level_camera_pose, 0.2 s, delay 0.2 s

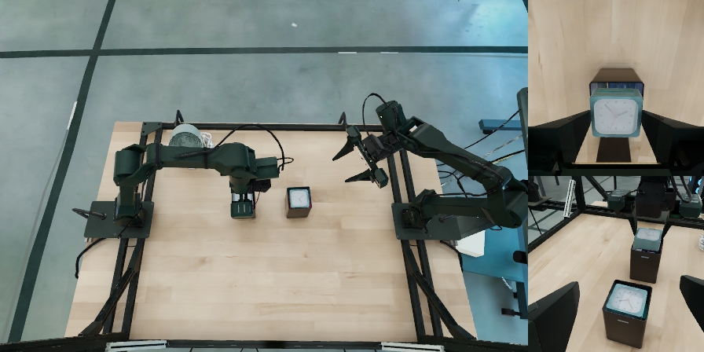R 227 806 384, -87 34 -37, -39 0 92, 69. L -61 922 347, 0 100 -1, -6 1 100, 61. Camera 1056, 1 91 41, 100 -1 0
R557702346413534463461500592069 L485731337500600499494501600061

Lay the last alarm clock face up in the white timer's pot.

L485733337500600499495501600020
